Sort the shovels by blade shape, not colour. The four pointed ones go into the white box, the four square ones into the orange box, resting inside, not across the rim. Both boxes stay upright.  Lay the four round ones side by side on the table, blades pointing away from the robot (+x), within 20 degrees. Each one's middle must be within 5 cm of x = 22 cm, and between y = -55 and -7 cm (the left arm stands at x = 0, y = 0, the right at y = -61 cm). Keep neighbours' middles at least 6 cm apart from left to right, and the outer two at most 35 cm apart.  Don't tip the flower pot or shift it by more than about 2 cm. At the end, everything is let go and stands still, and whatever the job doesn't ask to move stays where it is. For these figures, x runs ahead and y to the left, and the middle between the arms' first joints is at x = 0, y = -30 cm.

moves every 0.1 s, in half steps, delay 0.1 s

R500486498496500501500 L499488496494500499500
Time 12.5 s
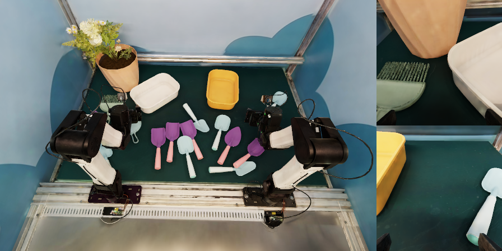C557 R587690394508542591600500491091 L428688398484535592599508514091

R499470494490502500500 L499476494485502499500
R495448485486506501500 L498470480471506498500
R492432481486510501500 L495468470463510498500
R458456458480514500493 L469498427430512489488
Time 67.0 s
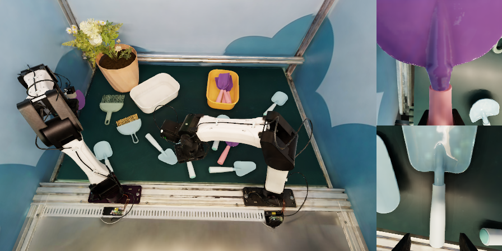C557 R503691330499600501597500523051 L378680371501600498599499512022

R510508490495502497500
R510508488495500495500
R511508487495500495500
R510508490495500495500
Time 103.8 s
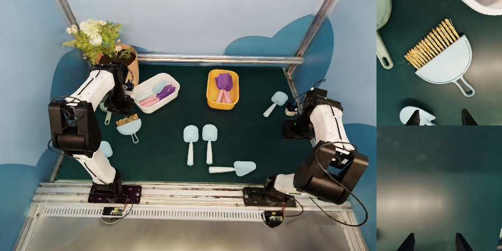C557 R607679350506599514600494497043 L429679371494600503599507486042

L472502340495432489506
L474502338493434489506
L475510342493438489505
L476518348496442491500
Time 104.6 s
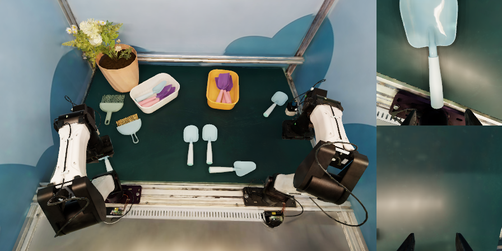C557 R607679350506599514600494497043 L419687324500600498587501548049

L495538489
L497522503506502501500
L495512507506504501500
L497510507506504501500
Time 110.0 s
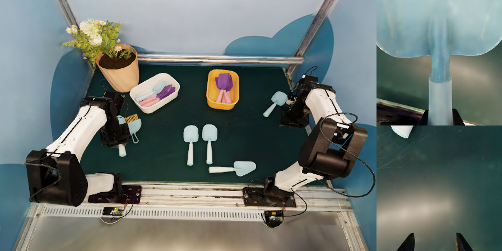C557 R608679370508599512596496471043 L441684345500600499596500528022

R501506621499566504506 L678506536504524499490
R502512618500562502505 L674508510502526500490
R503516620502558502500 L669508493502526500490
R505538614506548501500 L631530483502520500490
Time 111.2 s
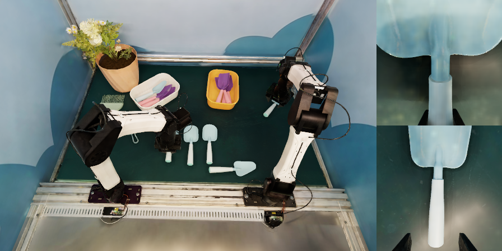C557 R609690404510599513575501434050 L482702345500600499600500496022

R500520498 L497514495500498502515
R499518496 L492512492499498504511
R499516496 L489510488497498507500
R500508498 L486482485497500507500
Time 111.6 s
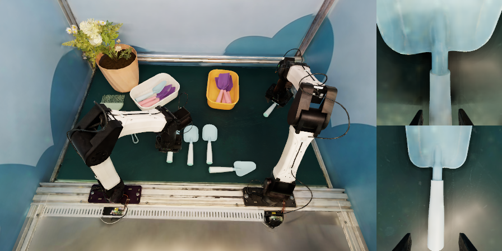C557 R609692403511599511575500433050 L482702345501600500600499496035

L484454483495500507500
L489416480495504505500
L498388480497510503500
L525418476498530500500
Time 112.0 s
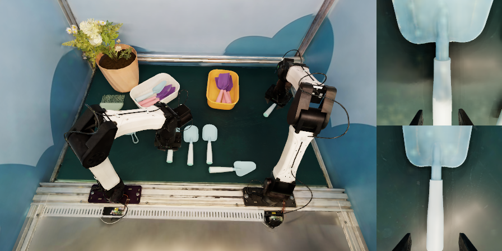C557 R609692403511599511574499433050 L483692346501600500600499496035

L548460469496550499500
L584498454498580498505
L612514450501598496505
L627518447506610492506
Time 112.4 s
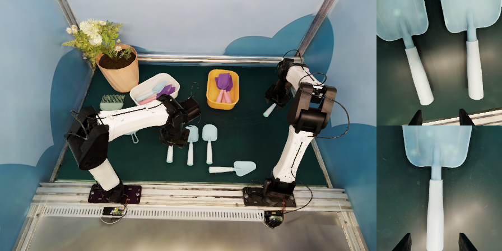C557 R609692403511599511574499433050 L495685341505600500593496464039

L629516446508612490500
L628514451512612489506
L629514453514612491500
L629518453516610490505
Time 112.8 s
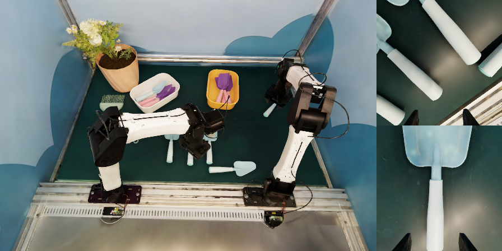C557 R609692403511599511574499433050 L515685333510600500559494420046

L631518452518608490500
L612528460516590490500
L595536468515574493500
L553544480510544498500
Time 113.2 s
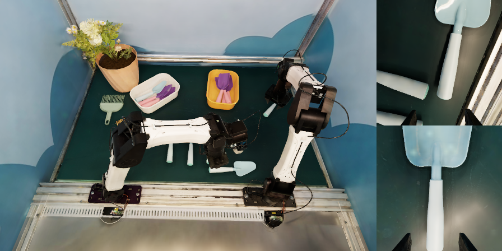C557 R609692403511599511574499433050 L533687326516599500515498401048

L524548486504520501500
L506538490500508502500
L503532493
L503530493
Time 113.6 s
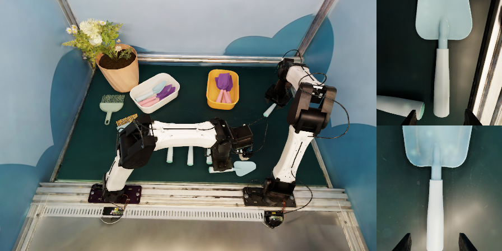C557 R609692403511599511574499433050 L536689325516599500508499400048

L503528493
L503528493
L503528493
L501526494
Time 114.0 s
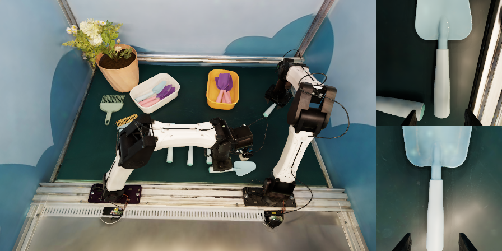C557 R609692403511599511574499433050 L536690325517599500507499400048

L501520494
L499510496
hold
hold
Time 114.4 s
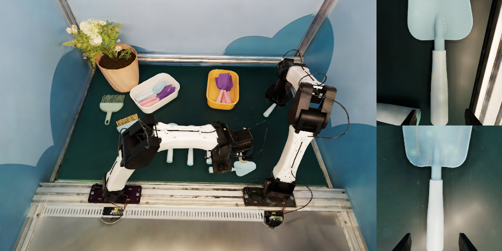C557 R609692403511599511574499433050 L536693324515599500506499400048

hold
hold
R503528505 L506526501
R506558509500504500500 L513556501
R507572511 L515568501
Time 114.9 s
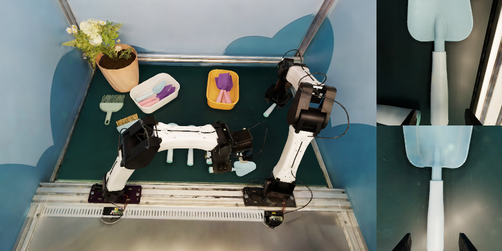C557 R609694404511599512574500433050 L536695324515599500506499400048

R507576505498502500500 L515566501
R506560501 L515546501
R506546501 L515532503502500498500
R506538499 L513526503
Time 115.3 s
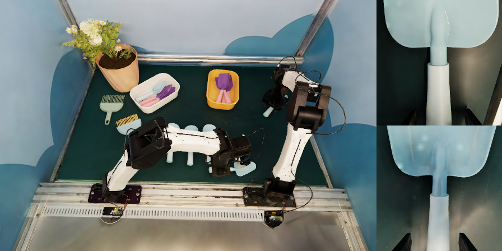C557 R609703405511599510574499433050 L537705324514599499506499400048

R505538497 L509528502
R505536495 L509532502
R505536493 L507538503
R505534495498500500460 L507534503500500500461
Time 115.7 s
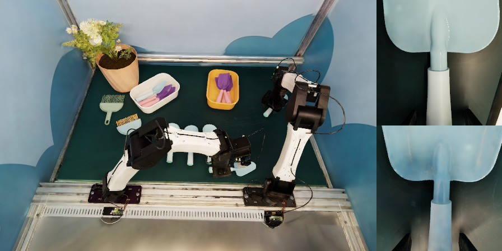C557 R609705405511599511574499433050 L537705324514599500506500400048

R505532495498500500460 L507532503500498500461
R505526493498500500477 L502526502498498500479
R502522491496500501488 L500522502498498500488
R502520489496500501488 L500520500498498502488
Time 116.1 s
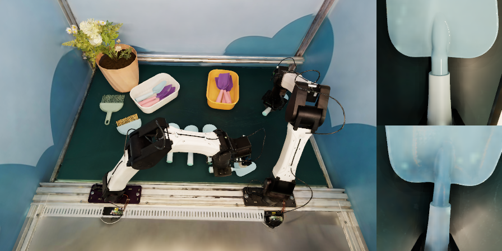C557 R609705406511599513574500433022 L538705324516599501506500400022

R503518487496500501488 L498518500498498502488
R502480483 L498488502500498500490
R502442481 L497456503
R498408474492500502490 L485418499499498504490
R498378472490500502490 L477380497498498509490
R502384489500500500490 L483362498
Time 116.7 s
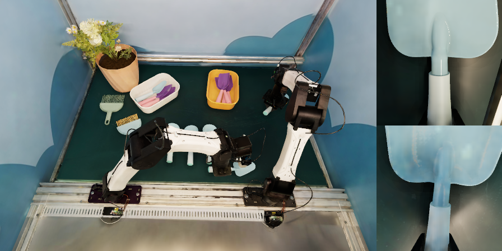C557 R609698405510599508574498433022 L537700324512599500506499400022

R507404503508500498490 L485358499
R505442497 L492388500500498498490
R505466493 L500418502501498494490
R502474489 L498448502
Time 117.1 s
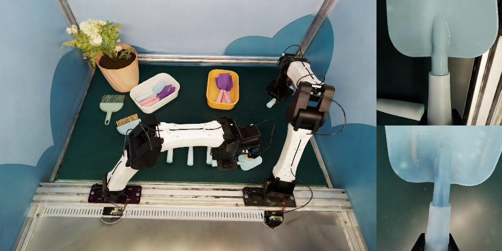C557 R609689406511599510574499433022 L539686324513599500506500400022

R503474493 L496460501
R503474495 L498462502
R505474497 L500464502
R504474499 L502464502501498494490
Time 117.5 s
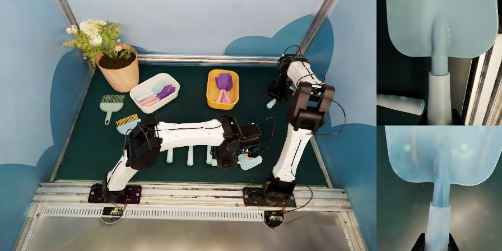C557 R609689406511599510574499433022 L538685324512599500506499400022

R502480500 L502464502501498494490
R502490498 L503466503501498494490
L500474502
R502506498 L498482498
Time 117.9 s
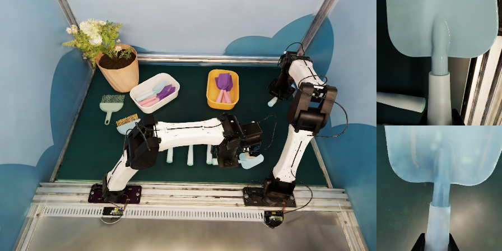C557 R609685406511599512575500434022 L539682324514599500506500400022

R502506498 L500490498
R502506498
R502506498
R500506498
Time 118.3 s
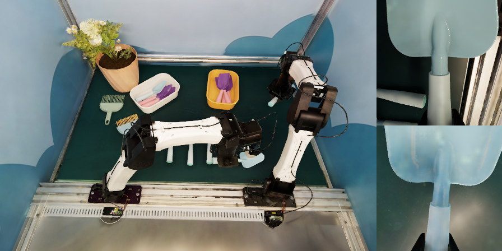C557 R609685405511599512575500433022 L539680324515599501506500400022

R500506498
R500506498
R500504500
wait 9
R485488499504496501490 L481486517502498502490
R474474496508490500490 L463472535505496503490
R448476469510480500490 L436470570508490500490
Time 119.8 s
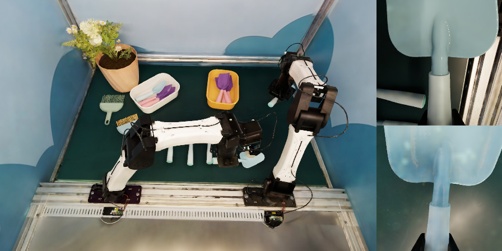C557 R609686405511599511575500434022 L538680325514599500507500400022

R428476444510472500490 L414468601512486499490
R402480420508464500490 L388478624513482501490
R392484412508462500490 L382492631513480505490
R387492398506462501490 L374504633514480509490
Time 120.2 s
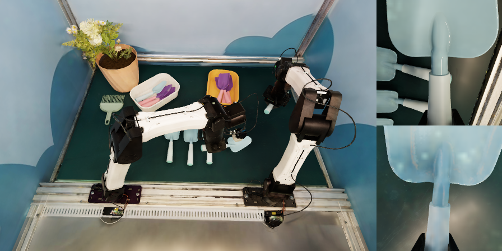C557 R596684391508599513584500446022 L523675342515599505520502402022

R385498389504464501490 L372508631513480511490
R385500380502466500490 L373508629512482510490
R387502372500468500490 L373506629512482510490
R391502373500470498490 L378508634512482510490
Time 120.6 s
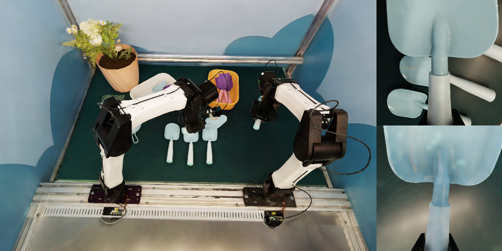C557 R577685370505599514594500466022 L503677364510599510535506407022

R397504371499472496490 L384508641512482510490
R402504383501472496490 L381510637512482510490
R407506390501474496490 L379512638510482510490
R424520425504480499490 L375520629507480513490
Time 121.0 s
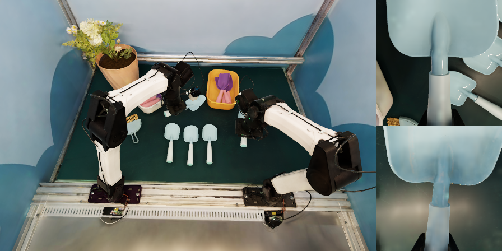C557 R557684350501599516599500489022 L484675386507598517549511414022

R437534457508486500490 L372524623505480513490
R464566486507496503490 L373524619503480512490
R477588505509500504490 L374522614502480510490
R494592508504502501490 L384520612504480507490
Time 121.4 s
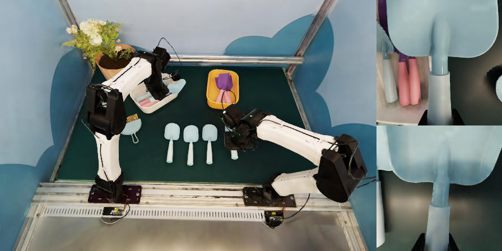C557 R550693343499599516600501498022 L464676407502598522562516423022

R499584506504502499490 L395522606506482507490
R499550506504502499490 L422550581503488505490
R501528504504502499490 L443576558501492506490
R499508506504502499514 L472598531501496506490
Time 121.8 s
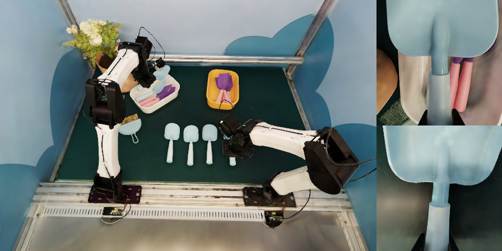C557 R551703342500599515600500498022 L450679422500596527570519432022

R501504504504502499514 L490608521505500505490
R504502499501502496512 L493612506499502504490
R507500496 L494600501499502504490
R510478492499502494500 L495564505501502504490
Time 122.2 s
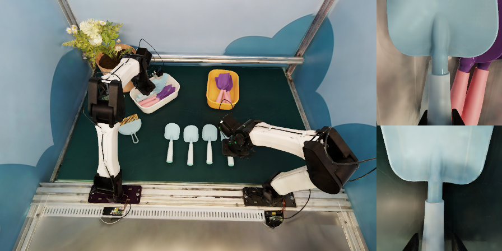C557 R550703343500599515600501498035 L450693422499597525571518432022

R512456489497502495500 L492548500499502504490
R514422489496502493500 L492532500497502505515
R513398487496502493500 L493526497497502505515
R507416494499502496500 L492522494495502505511
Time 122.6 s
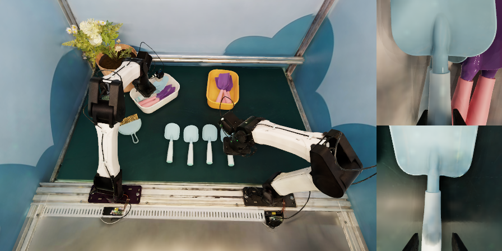C557 R550693343499599516600501498035 L450695422499597526571519432035

R504442499502502498500 L490520492493502506500
R507476494 L489488488495500507500
R507490494499502494500 L488456484495500507500
R505492497 L489436480491502506500
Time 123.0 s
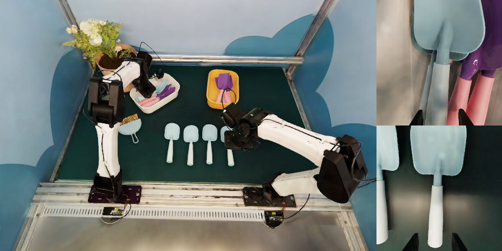C557 R550687343499599516600501498035 L450694422499597525571518432035

R504492499 L488424476487502507500
R502492502 L491436486493502506500
R501492504 L492460494497502505500
R501494504 L491498488493502506500
